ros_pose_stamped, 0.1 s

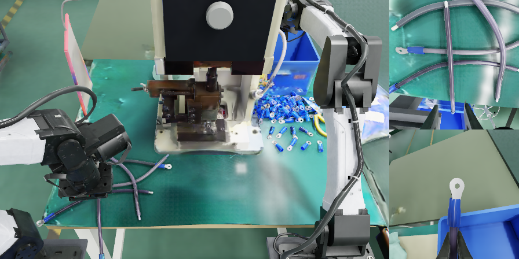R 660 -276 191, 82 13 -56, -6 -95 -30, 6. L 128 189 72, 19 4 -98, 13 -99 -1, 29. Camera -252 -15 708, 67 -2 -74, -2 -100 2
right_pose: {position: {x: 0.6595, y: -0.2761, z: 0.1909}, orientation: {x: -0.878, y: 0.097, z: -0.453, w: 0.123}}
right_gripper: {position: 0.0060}
left_pose: {position: {x: 0.1278, y: 0.1892, z: 0.0723}, orientation: {x: -0.993, y: -0.062, z: -0.099, w: 0.013}}
left_gripper: {position: 0.0287}

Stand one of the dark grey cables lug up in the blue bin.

right_pose: {position: {x: 0.6598, y: -0.2761, z: 0.1910}, orientation: {x: -0.877, y: 0.097, z: -0.453, w: 0.123}}
right_gripper: {position: 0.0000}
left_pose: {position: {x: 0.1278, y: 0.1892, z: 0.0724}, orientation: {x: -0.993, y: -0.063, z: -0.099, w: 0.013}}
left_gripper: {position: 0.0277}
